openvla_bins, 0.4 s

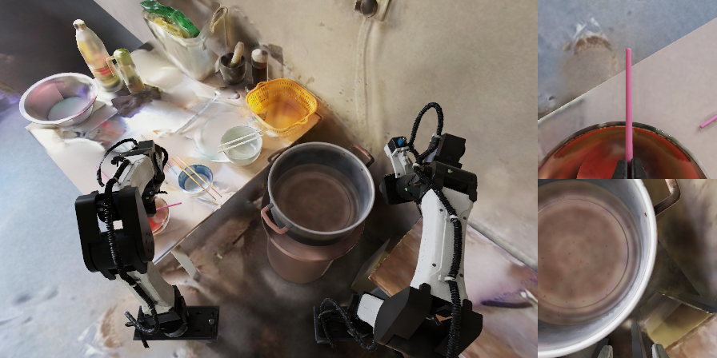R 298 21 763, -11 3 99, 98 -16 12, 24. L -383 97 865, -53 56 63, -29 -82 49, 3. Camera 877, 2 -52 -86

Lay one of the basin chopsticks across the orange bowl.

128 128 128 128 128 128 69 128 122 118 138 125 127 87
